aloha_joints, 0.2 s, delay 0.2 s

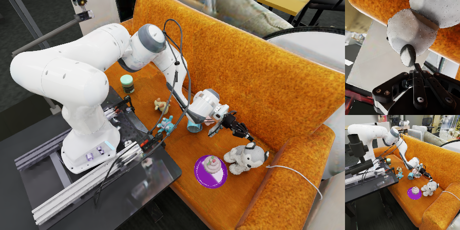R joints 30 100 -48 -85 -48 141 127, 568 -364 216, 14 -98 -11, 87 18 -46, 0. Camera 1 -451 1056, 35 43 -83, 78 -63 0
[0.532, 1.740, -0.838, -1.485, -0.842, 2.468, 2.215, 0.00]

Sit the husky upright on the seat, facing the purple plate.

[0.528, 1.739, -0.834, -1.482, -0.854, 2.464, 2.223, 0.00]
